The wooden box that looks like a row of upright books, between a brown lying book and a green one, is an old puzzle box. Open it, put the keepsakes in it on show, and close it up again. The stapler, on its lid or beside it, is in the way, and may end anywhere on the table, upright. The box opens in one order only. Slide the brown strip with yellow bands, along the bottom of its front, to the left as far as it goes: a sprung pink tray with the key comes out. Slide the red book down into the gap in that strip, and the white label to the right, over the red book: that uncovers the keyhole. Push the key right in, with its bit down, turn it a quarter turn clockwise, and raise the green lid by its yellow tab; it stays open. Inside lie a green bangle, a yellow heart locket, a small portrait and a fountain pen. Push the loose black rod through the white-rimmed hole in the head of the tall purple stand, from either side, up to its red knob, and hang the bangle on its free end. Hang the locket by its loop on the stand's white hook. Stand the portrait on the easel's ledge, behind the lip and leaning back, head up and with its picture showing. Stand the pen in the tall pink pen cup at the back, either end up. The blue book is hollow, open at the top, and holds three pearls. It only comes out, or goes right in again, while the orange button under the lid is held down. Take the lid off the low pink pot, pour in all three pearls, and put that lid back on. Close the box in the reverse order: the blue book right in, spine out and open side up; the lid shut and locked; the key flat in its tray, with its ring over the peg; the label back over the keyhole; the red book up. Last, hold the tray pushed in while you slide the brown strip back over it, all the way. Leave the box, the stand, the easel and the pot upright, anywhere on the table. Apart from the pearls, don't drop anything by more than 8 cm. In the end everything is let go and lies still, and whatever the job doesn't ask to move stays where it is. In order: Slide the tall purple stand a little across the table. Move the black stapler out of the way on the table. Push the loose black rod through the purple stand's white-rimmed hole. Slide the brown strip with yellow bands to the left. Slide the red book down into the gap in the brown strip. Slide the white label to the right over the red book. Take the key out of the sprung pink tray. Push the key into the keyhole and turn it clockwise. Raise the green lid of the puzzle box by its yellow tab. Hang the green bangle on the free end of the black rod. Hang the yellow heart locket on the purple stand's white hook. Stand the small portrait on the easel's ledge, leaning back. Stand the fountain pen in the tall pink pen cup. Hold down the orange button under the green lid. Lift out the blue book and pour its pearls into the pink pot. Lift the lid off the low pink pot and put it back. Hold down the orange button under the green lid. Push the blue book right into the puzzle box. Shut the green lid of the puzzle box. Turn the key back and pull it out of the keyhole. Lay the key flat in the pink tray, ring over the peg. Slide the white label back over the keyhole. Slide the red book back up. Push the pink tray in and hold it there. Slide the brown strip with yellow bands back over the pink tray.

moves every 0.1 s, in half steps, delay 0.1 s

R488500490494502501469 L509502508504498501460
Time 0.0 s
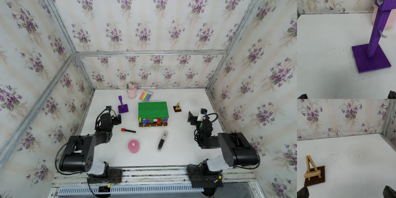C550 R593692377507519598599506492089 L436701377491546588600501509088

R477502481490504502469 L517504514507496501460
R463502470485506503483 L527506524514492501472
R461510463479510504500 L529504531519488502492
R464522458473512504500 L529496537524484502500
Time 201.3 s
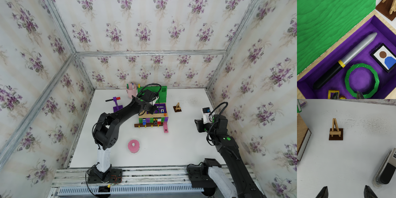C550 R588679353488559580599500515049 L512693386533583545581500441023

hold
L502498501
L503500503
L508510506499500502500
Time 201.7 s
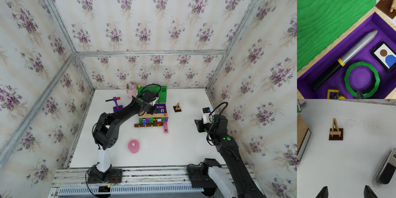C550 R588679353488559580599500515049 L512694386533583545581500441023

L512520510
L514526511497502503500
L514530514
L515524517499500502500
L513516516499500502500
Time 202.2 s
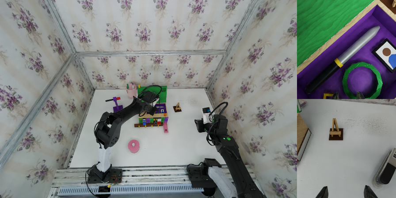C550 R588679353488559580599500515049 L513699385531585542580500440023

L515512517
L513514516
L511516512
L511514514499500502500
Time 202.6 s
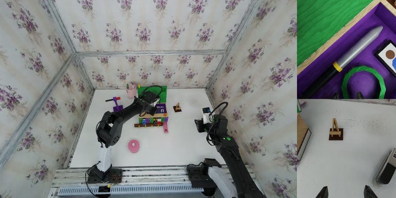C550 R588679353488559580599500515049 L513700386531586541580500440023

L511510514
L510506513
L507504508
L507506508
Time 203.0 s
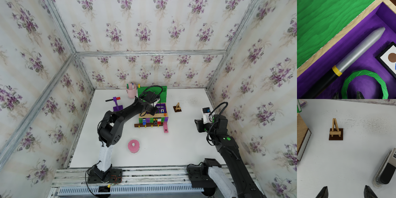C550 R588679353488559580599500515049 L514701387531586541580500440023

L507506508
L507504508
L507504508
L507504508
L507506508
L507504508
L505504507
L505504504
L505504504
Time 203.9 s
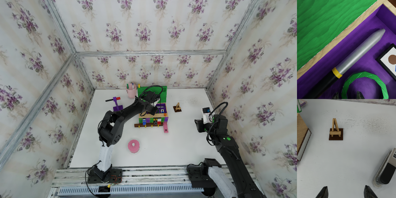C550 R588679353488559580599500515049 L515701388531586541580500440023

L503506503
L502506504
L502506504
L502506504
L502506504
L502506504
L502504504
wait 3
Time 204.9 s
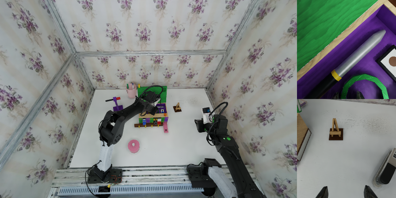C550 R588679353488559580599500515049 L515701388531586541580500440023

hold
L500500500500500500476
L500500500500500500476
L500502500500500500492
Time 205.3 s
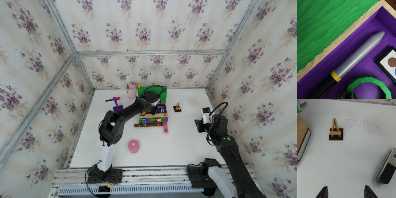C550 R588679353488559580599500515049 L516701388532585541580499440008

L496506499499500502492
L496504499500500500492
L496504499
L496502499
L494502501
L494502501
L496502499
L496502499
L494504501
L494502501
L496502499
L494502501
L494504501
L496502499
L496502499
L494502501
L494502501
L496502499
L496502499
L496502499
L494502501
L494502501
L496502499
L496502499
L497502500
L496502499
L496502499
L496498499
L497494500
L496478499
L496464499
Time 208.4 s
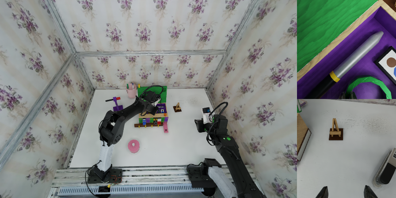C550 R588679353488559580599500515049 L515701388531586540580499439008

L489436494
L485412490501496498492
L458420479499486486492
L433426469496476473493
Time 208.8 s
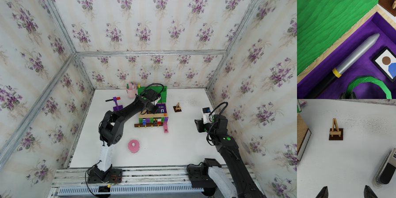C550 R588679353488559580599500515049 L513695386531586540581498441008

L414442456492470462492
L412454465492466455493
L420462479496464451493
L430468482497464449493
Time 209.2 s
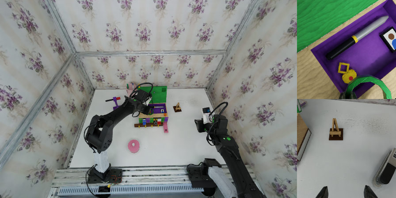C550 R588679353488559580599500515049 L499692380536584539588484455008

L436466487499466448493
L438460491500466446493
L437458495500466446493
L437458498502466447493
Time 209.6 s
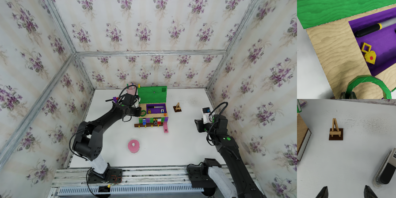C550 R588679353488559580599500515049 L486693376545578543589463474008

L439460499502468447493
L439462502500468449493
L438464504500468449493
L438464504500468449493
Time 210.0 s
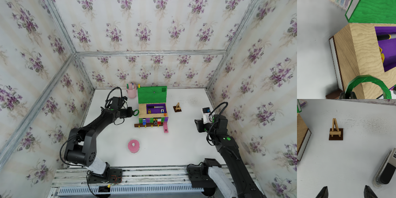C550 R588679353488559580599500515049 L474692376551570549583444494008

L439466502500470449493
L439464502502470450493
L439462502502470450493
L438462501501470452493
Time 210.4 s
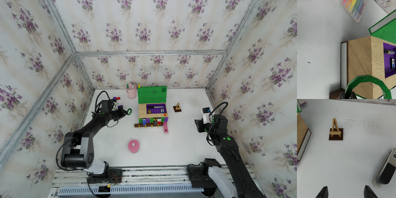C550 R588679353488559580599500515049 L460692376555560558566426514008

L435462501502472453493
L435464501502472453493
L436466500502472453493
L438468501502472453493
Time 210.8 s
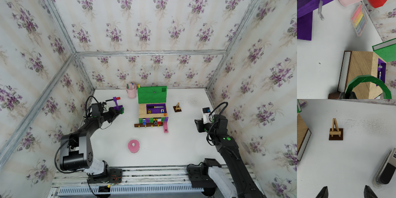C550 R588679353488559580599500515049 L449692376556552565548416527008

L438468504499472453493
L437472508499472453493
L436478513496472453493
L437488514495472452493
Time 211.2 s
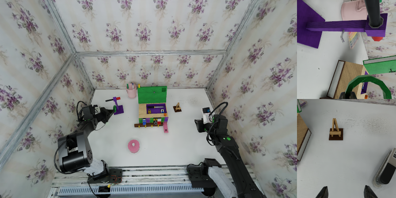C550 R588679353488559580599500515049 L438689378553542573524409535008

L437490518494470454493
L437486521496470453493
L434484524496470453493
L433482526497470456493
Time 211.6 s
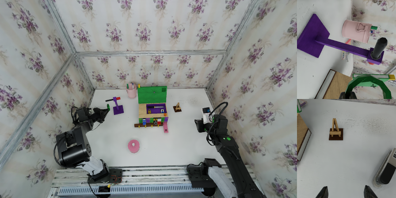C550 R588679353488559580599500515049 L427690381548536580497410543008

L454480519501480467493
L460474527503482474493
L465472531506484477493
L462474534505484478493
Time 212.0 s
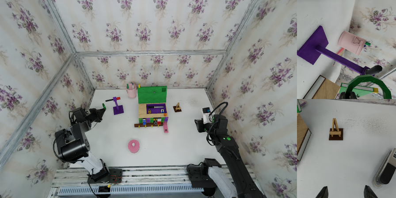C550 R588679353488559580599500515049 L421691385544533584478414546008

L466478526505488484493
L476480524505492491493
L484480523507494495493
L487484523507496498493
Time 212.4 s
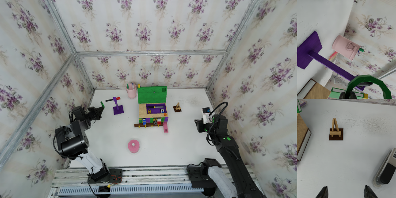C550 R588679353488559580599500515049 L418691389542531585470416545008

L491488524507496501493
L491488521506496502493
L492486522506496502493
L495486522507498503493
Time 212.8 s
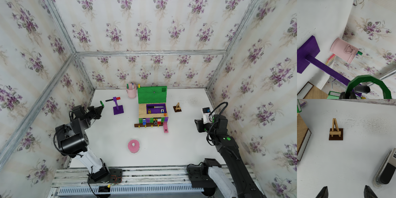C550 R588679353488559580599500515049 L417692390541531586469416545008

L496486517507498501493
L496486512506498502493
L495484509506498502493
L497482507506498502493
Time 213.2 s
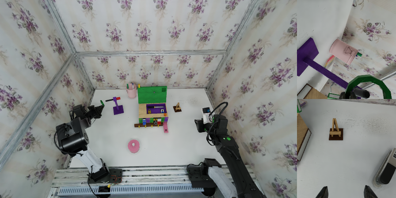C550 R588679353488559580599500515049 L417692392541531586468416545008

L497484507506500502493
L498484506506500502493
L498484506506500502493
L498486506506500502493
L498486506506500502493
L498486506506500502493
L498486506506500502493
L498486506506500502493
L499486504506500502493
L499490504
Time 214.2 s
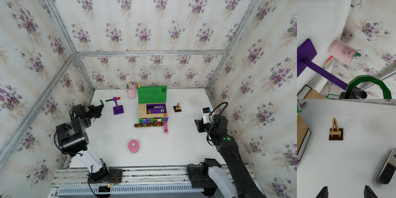C550 R588679353488559580599500515049 L416691393540529587469415543008

L500492503
L502494501
L500496500
L500496500
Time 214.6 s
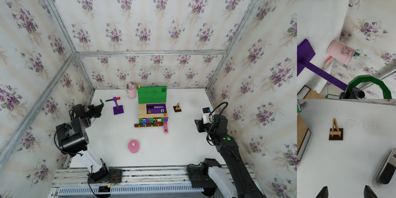C550 R588679353488559580599500515049 L416690393540529587470415542008

L500496500
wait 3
L504498501
L510500503
L521502506501502498493
L530504511
L537508512
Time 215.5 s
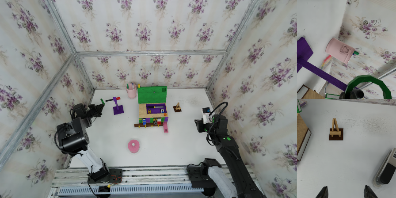C550 R588679353488559580599500515049 L420689395542527587470414541008

L539512509
L526516503
L521518499494498498493
L517516501496496499493
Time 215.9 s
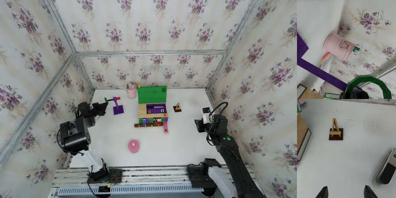C550 R588679353488559580599500515049 L425689396543527586471414541008

L520516501
L520516501
L515520497
L513522497496496499493
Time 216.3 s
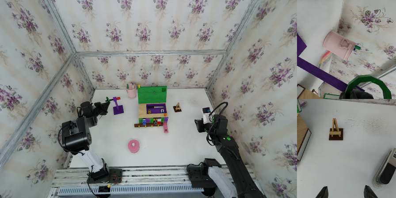C550 R588679353488559580599500515049 L428689398543527586471414541008

L514526496496498499493
L511526496496498499493
L505526494494498498493
L501526493496496499493
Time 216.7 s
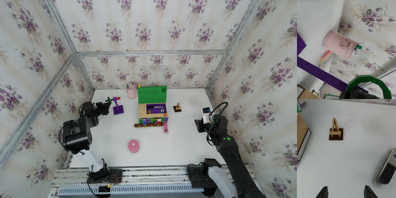C550 R588679353488559580599500515049 L430690398543527586471414541008

L499524492496498499493
L501522493
L501520493
L501518493
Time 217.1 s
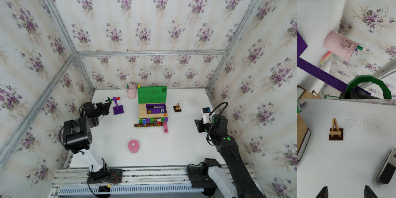C550 R588679353488559580599500515049 L430691398543527586470414541008

L501518493
L501518493
L501516493
L501514493
L501514493
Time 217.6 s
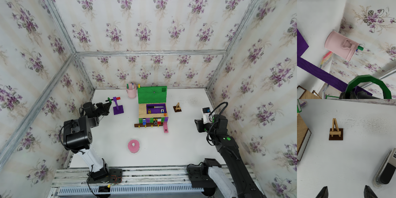C550 R588679353488559580599500515049 L430691398543527586470414542008

L501512493
L501512493
L501512493
L501512493
L501512493
L499512494
L499510494
L500506497
L498504499
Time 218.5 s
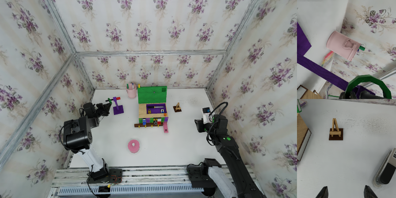C550 R588679353488559580599500515049 L430692397542528586470415542008

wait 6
L498502499499498502514
L500502500499498502513
L501502498497500500510
hold
hold
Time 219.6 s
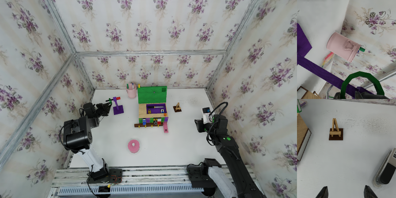C550 R588679353488559580599500515049 L430693397542528587470415542020

hold
hold
hold
hold
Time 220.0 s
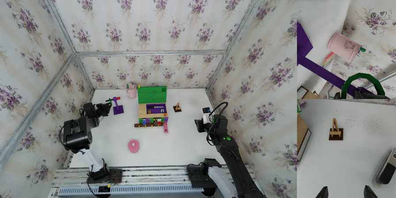C550 R588679353488559580599500515049 L430693397542529586469415543020

hold
L500496500
L502494501
L502494501
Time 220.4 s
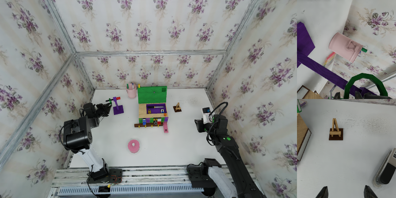C550 R588679353488559580599500515049 L430694397542530586470415544020

L502494501
L502494501
L502494501
L500494503
L499494502
L499494502
L499494502
L499494502
L499494502
L499494502
L499494502
L500494503
L499494502
L499494502
L499494502
L499494502
L499494502
L499494502
L500496500
L500496500
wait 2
L495496493
L490494487
L480490471
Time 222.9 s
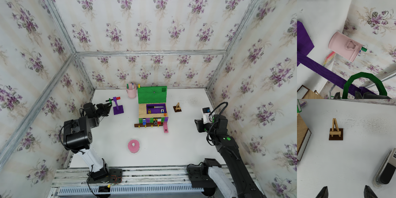C550 R588679353488559580599500515049 L430693397543529586470415544020

L470486455
L481484441498504509500
L503486436496512517500
L545492451493522528500
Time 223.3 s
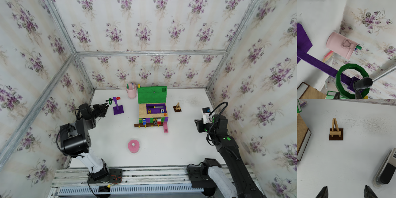C550 R588679353488559580599500515049 L427686390542529586477412541020

L570500464490528535500
L584510475486530540500
L588510484486528543500
L578508486488524547500
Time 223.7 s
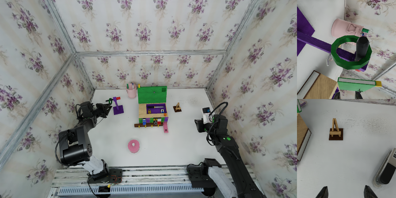C550 R588679353488559580599500515049 L439684388550537578498410544020

L571510485488522550500
L568512486488522550500
L565516486488522550500
L564518485487522551500
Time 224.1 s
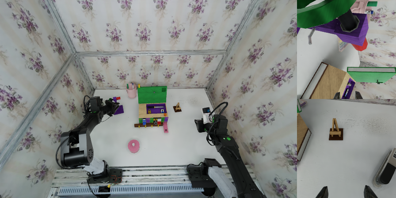C550 R588679353488559580599500515049 L455681387552552568528414544020

L564520485489520552500
L563522486489520552500
L560530487489520552500
L556536488487520554500
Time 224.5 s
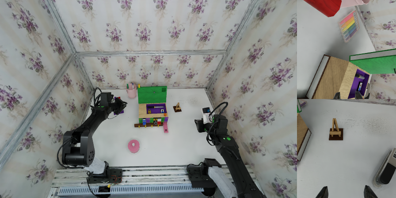C550 R588679353488559580599500515049 L467679386549561562550422538020

L556544488486520556500
L556548488484520554500
L554546487486520556500
L553542489486520556500
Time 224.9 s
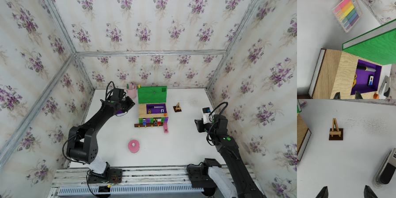C550 R588679353488559580599500515049 L483680385542574553573438528020

L550542489488520557500
L548540488486520558500
L547542486488520560500
L547542486488520560500
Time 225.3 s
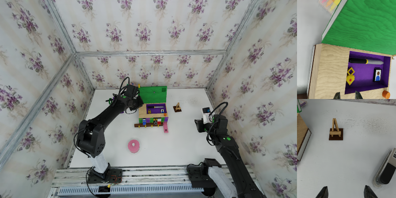C550 R588679353488559580599500515049 L496680385532583547589457516020

L544544484487520561500
L516542487489512548500
L508544486488510547500
L504542485489508545500
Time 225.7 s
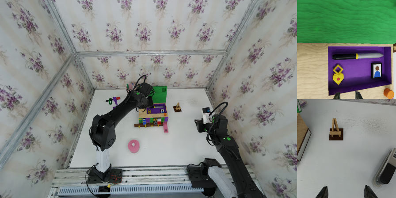C550 R588679353488559580599500515049 L505681384521588542596474507020

L513536493490510544500
L504538488491506537500
L491550485488504531500
L478554490489498527500
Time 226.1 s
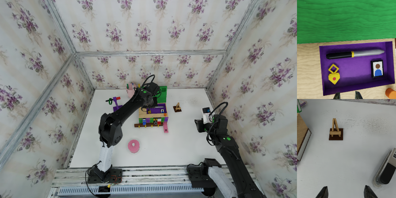C550 R588679353488559580599500515049 L510682383515590540599483501020

L479556494488498524500
L481554498490498522500
L483550499491498521500
L483542499493496518500
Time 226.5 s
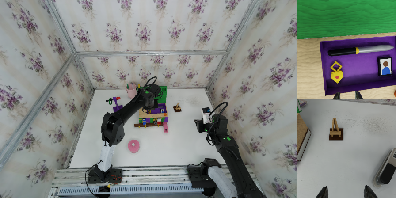C550 R588679353488559580599500515049 L509686383510592537599488501020

L483542499493496518500
L483544499492496517500
L486544499493496515500
L484542497493496515500
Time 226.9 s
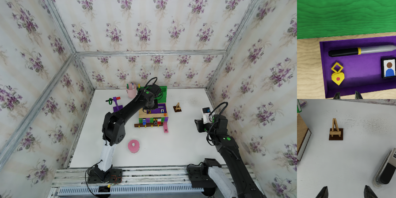C550 R588679353488559580599500515049 L509687383509593536599490501020

L484536497494496513500
L484534497496496515500
L484534497494496513500
L484534497494496513500
L484534497494496513500
L484534497494496513500
L484534497494496513500
L485530496494498513500
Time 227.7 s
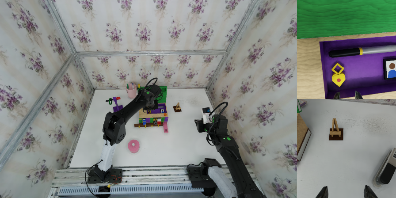C550 R588679353488559580599500515049 L508690383506594535600493502020

L488520496497498510500
L493508497
L497500497
hold
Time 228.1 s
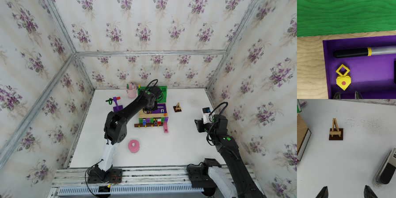C550 R588679353488559580599500515049 L507692383503594534600495503020

hold
hold
hold
L500500497500500500518
L498500499500500500518
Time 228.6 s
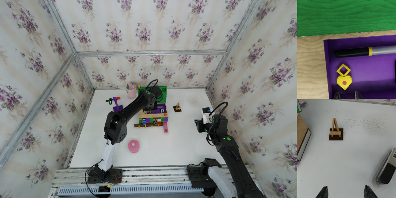C550 R588679353488559580599500515049 L507692383503594534600496502028

L498500499500500500510
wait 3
L500506500
L499510502499500502500
L499522502496500502500
L497534503493498505500
L497534503495498503500
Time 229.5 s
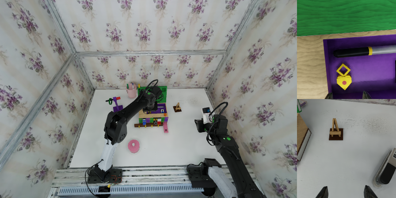C550 R588679353488559580599500515049 L507694383502595532600497502037

L497534503493498505500
L495526503
L495524503496498502500
L495524503496498502500
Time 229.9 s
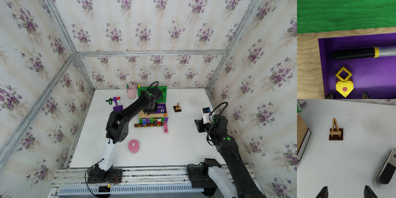C550 R588679353488559580599500515049 L507697382500595531600499503037

L495528503495498503500
L496530502495498503500
L496524502
L497518503
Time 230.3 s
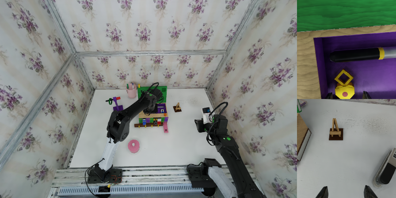C550 R588679353488559580599500515049 L507700382499596529600500503037

L496516502496498502500
L496516502
L495514503
L496510505
